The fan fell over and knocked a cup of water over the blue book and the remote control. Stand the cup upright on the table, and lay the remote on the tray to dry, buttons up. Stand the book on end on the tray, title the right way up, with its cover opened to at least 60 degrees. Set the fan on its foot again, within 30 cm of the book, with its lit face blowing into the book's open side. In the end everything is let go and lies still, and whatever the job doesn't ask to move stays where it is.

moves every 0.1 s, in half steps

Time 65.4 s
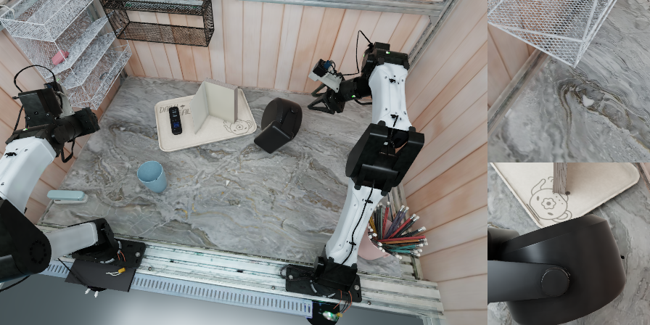C557 R551636394431565533536491593048 L378642379476561576594495534065

R491502489494496515500
R492502491494496515500
R492502491494496515500
R492502491494496515500
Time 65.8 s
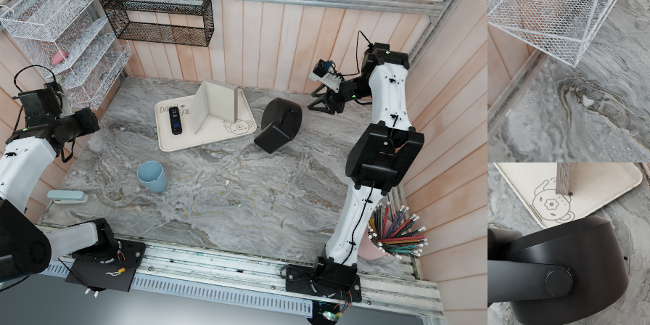C557 R551636393430564532535492593048 L378642379476561576594495534065

R494502492494498515500
R495502497496498511500
R496500498498500507500
hold
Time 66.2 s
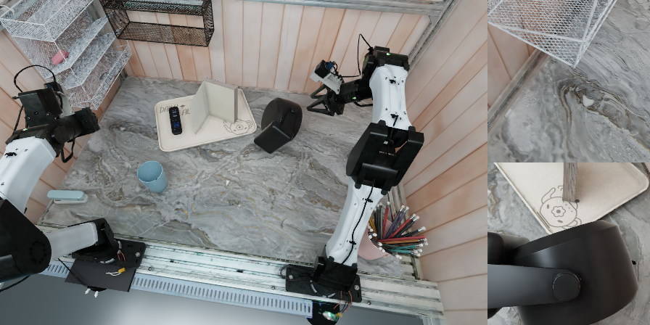C557 R550636392427561530535496594048 L378642379476561576594495534065

hold
hold
hold
hold
R491510505
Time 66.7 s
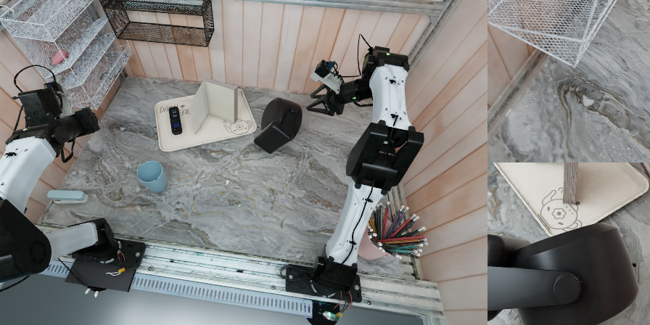C557 R550636392426561530534496594048 L378642379476561576594495534065

R482518510
R467530517
R460526521
R460514518506500498500
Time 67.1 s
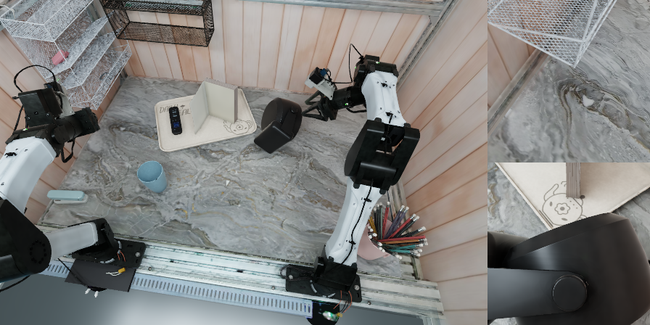C557 R547645393425561527535501594048 L378642379476561576594495534065

R464502520510502497500
R476494521512504495500
R479490518512504495500
R480488517510502494500
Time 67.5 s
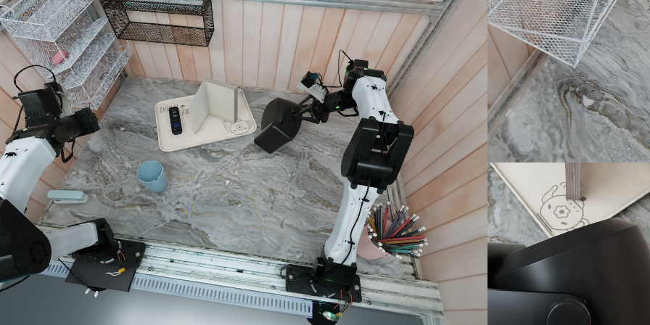C557 R543649395425560528536501593048 L378642379476561576594495534065

R482486513510502494500
R485486510509502495500
R491486508508502494500
R491490508508500494500
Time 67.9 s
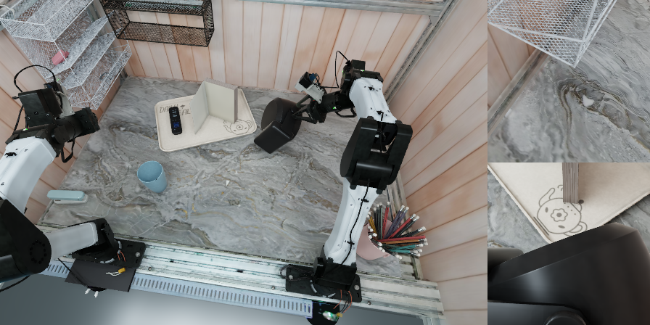C557 R542650396425560529536501593048 L378642379476561576594495534065

R488496508508500494500
R485500507508500494500
R485500507508500494500
R485500507505498493500
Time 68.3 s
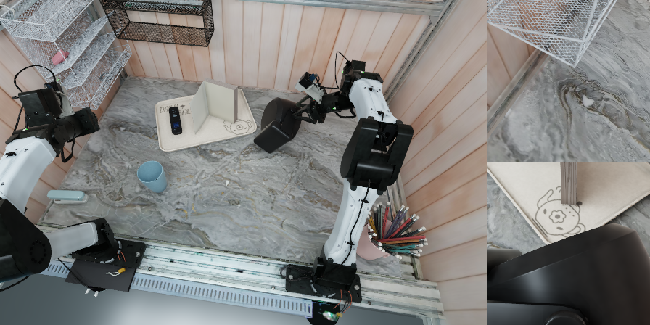C557 R542649396425559530537500593048 L378642379476561576594495534065

R485500507504498492500
R487500506504498492500
R487500506504498492500
R487500506504498492500
R488500505504498492460
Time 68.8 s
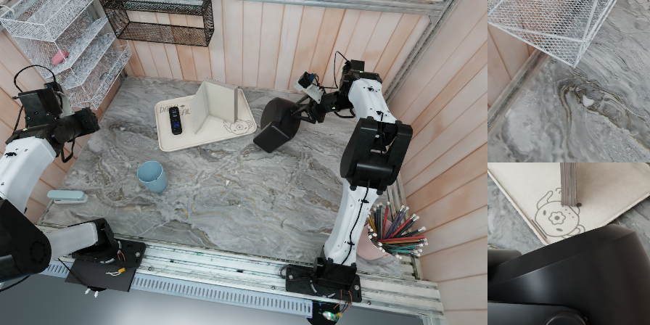C557 R541649396425559530537499593039 L378642379476561576594495534065

R491502505504500492460
R495502507504500492470
R500504503502500493479
R497506500499500496495
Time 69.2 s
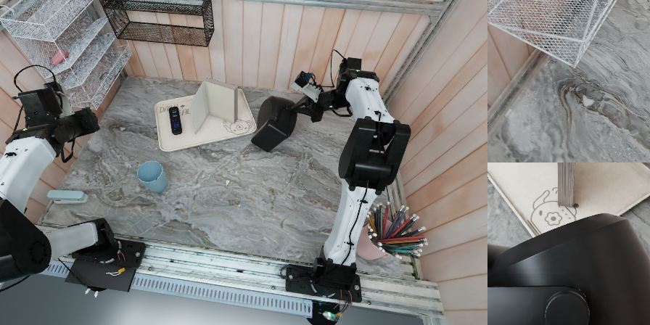C557 R540649398427561531536496593000 L378642379476561576594495534065

hold
R503502497
R503502497
hold
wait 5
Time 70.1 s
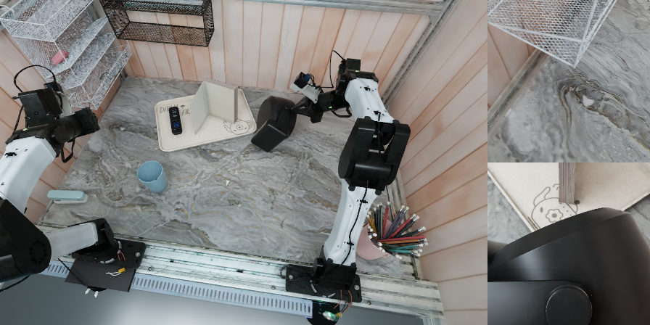C557 R540650397427562531536497593000 L378642379476561576594495534065

R503496500
R501492502
R501492502
R501494502
R501492502
R500492503
R500492503
R500492503
R500494503
R498494504
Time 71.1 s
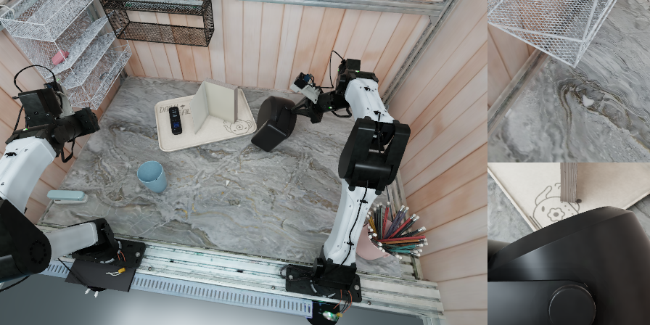C557 R540650397427562530536498593000 L378642379476561576594495534065

R497494503
R500494503
R500498503
hold
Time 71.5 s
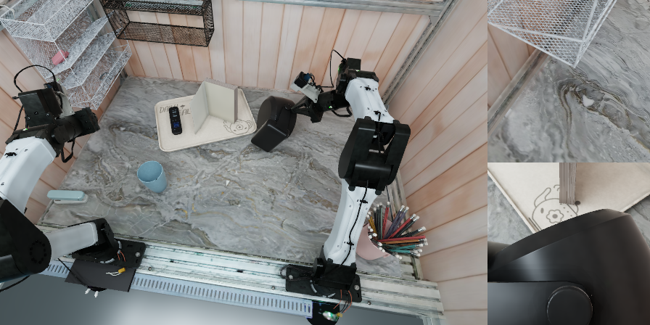C557 R540649397427561531536497593000 L378642379476561576594495534065

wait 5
R502504499
R504504499
R506506498
R506506498
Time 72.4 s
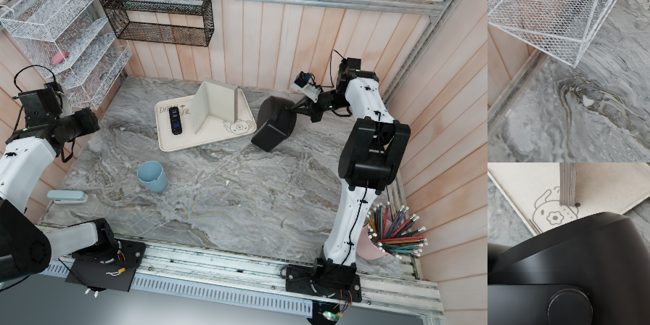C557 R540649397427561531536497593000 L378642379476561576594495534065

R509506498
R509506498
R509508498
R506508498
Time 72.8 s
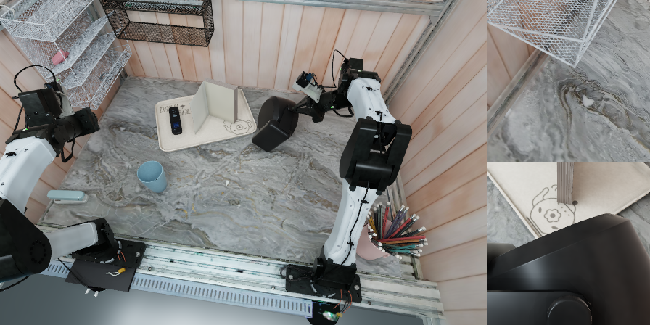C557 R541649397427561531536496593000 L378642379476561576594495534065

R506508498
R507510496
R509510498
R510512497
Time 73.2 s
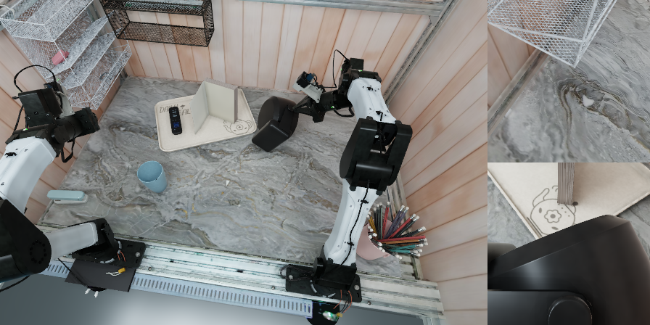C557 R541649397427560531536495593000 L378642379476561576594495534065

R513514497
R513514497
R512514495
R512514495
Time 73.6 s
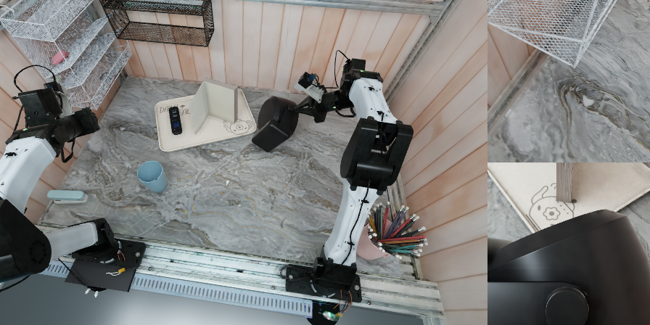C557 R542649397427560531536495593000 L378642379476561576594495534065

R510512497
R513506494
R516500494
R519492492498500504500
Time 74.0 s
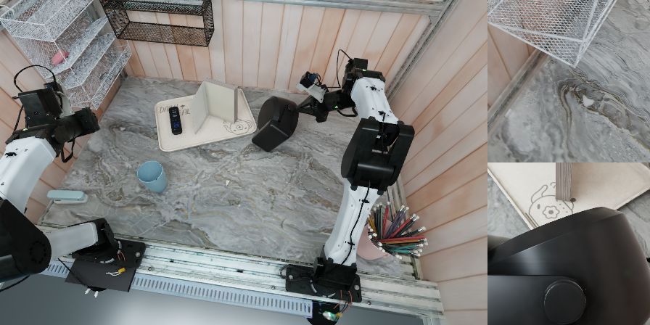C557 R544648397427560532536494593000 L378642379476561576594495534065

R521486490498502507500
R518486487501502520540
R518482487505504527540
R512482487509504539533
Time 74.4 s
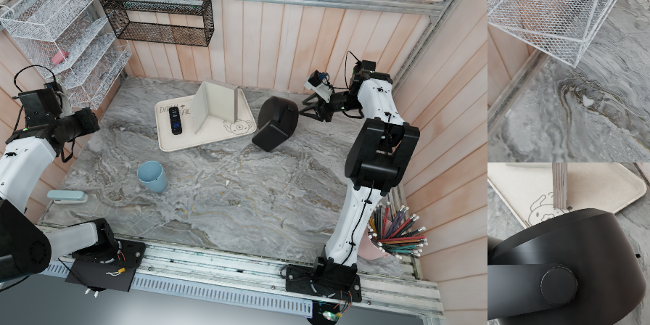C557 R547648396422553534538497593040 L378642379476561576594495534065

R510478487513504547507
R508462491520500551500
R506448495527498553500
R508444494528494555500
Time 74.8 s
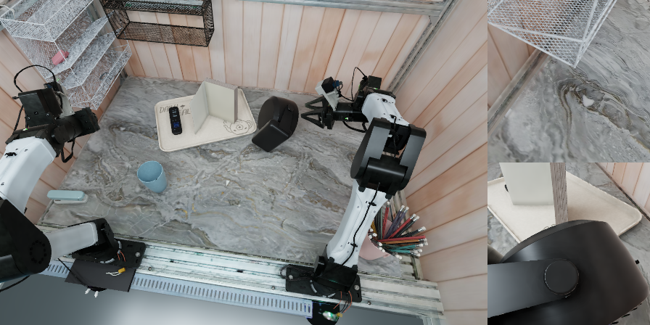C557 R549648395412530537539501592045 L378642379476561576594495534065

R508448491527492553500
R505452493521492537500
R502460493515494524500
R500462497512496511500
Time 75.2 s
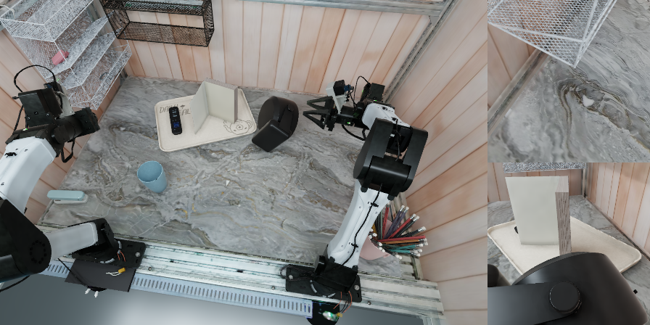C557 R549645395407510536537501593045 L378642379476561576594495534065

R500476494505498506500
R500480494
R501484492
R502488493
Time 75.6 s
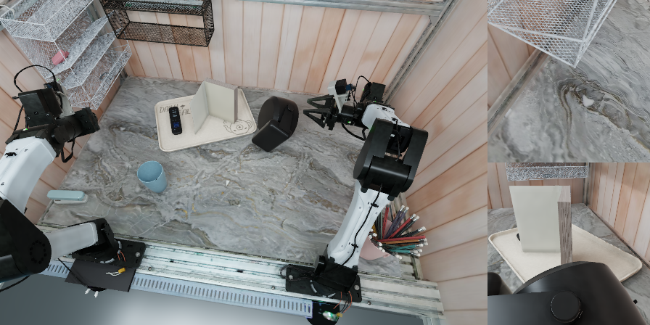C557 R549643395407507536536500593045 L378642379476561576594495534065

R500490494
R502498499
R502504499
R500506500
